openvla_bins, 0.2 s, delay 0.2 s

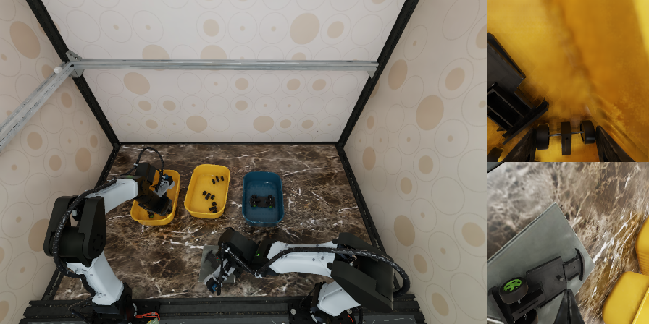R -81 331 794, -59 35 73, -62 -78 -13, 0. L -319 188 941, 17 48 86, 92 24 -32, 57. Camera 866, 2 -65 -76

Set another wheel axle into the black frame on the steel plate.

128 128 128 128 128 128 0 128 127 128 128 128 128 133
